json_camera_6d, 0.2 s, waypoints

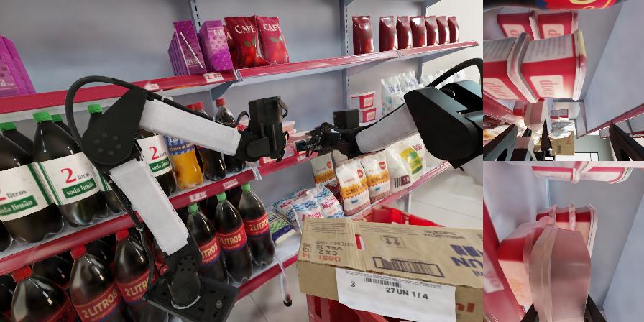R 261 -87 758, -37 -17 91, -19 -95 -26, 34. L 91 -98 628, 8 -29 95, -17 -95 -27, 91. Camera 813, -19 -94 -28
{"right": {"position": [0.261, -0.087, 0.758], "rotation": [-0.909, 0.271, -0.316, -0.193, -0.947, -0.256], "gripper": 0.034}, "left": {"position": [0.091, -0.098, 0.628], "rotation": [-0.983, 0.136, 0.125, -0.165, -0.948, -0.270], "gripper": 0.091}}

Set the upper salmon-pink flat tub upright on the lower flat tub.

{"right": {"position": [0.259, -0.102, 0.750], "rotation": [-0.909, 0.270, -0.316, -0.192, -0.947, -0.257], "gripper": 0.008}, "left": {"position": [0.091, -0.098, 0.628], "rotation": [-0.983, 0.134, 0.125, -0.164, -0.949, -0.271], "gripper": 0.092}}
